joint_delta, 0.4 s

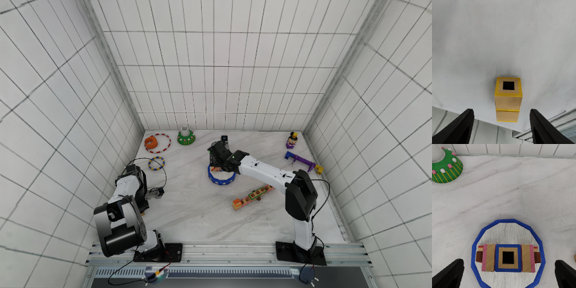R joints 55 115 97 -37 31 36, 398 23 169, 71 4 -70, 5 -100 -1, 91. L joints 23 81 46 -54 -13 84, 183 425 60, -8 22 -97, -87 -49 -4, 55. Camera -129 61 893, 65 0 -76, 0 -100 0

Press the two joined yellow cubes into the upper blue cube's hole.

R500500500500500500501 L501509497493485500501
